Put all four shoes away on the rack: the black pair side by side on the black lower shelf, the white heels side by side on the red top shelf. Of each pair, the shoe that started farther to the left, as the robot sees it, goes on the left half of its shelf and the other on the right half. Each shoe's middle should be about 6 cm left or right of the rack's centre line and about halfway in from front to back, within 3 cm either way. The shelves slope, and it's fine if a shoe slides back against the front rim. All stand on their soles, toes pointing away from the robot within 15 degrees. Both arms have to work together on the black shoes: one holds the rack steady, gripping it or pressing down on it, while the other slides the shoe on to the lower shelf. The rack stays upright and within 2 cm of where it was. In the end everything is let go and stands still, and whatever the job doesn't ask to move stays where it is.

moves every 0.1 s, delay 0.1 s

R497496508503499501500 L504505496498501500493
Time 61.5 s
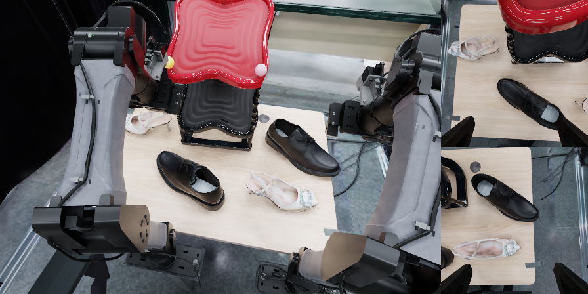C552 R574603339507589546598502481092 L463601359507587549599501485092

R494492516506498501500 L508510491495502499493
R486483532512494502482 L518522483490505498484
R479475545517491503482 L526531475486507498487
R471465558522488504476 L536540466482510497481
R467458566525486504485 L541544459480512496487
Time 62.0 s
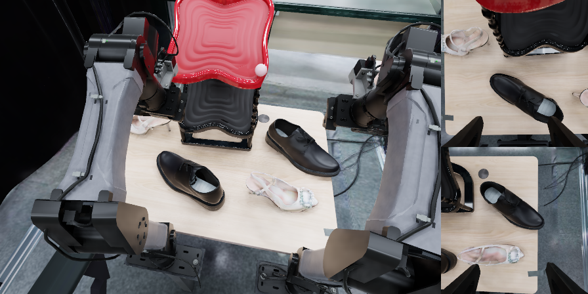C552 R570601348503585553599504489068 L470610355512592538597498476067

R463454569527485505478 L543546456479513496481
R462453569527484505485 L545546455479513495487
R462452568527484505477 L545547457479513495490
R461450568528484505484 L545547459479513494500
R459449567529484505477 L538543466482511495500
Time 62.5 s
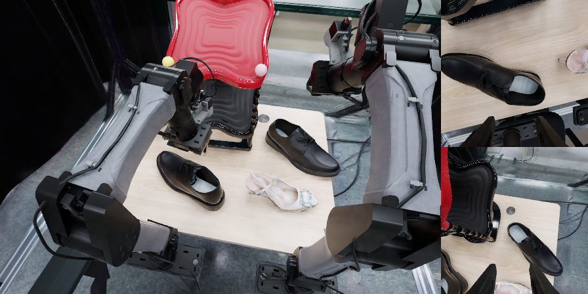C552 R556590373488569572599508510031 L487631339517598508590488457046

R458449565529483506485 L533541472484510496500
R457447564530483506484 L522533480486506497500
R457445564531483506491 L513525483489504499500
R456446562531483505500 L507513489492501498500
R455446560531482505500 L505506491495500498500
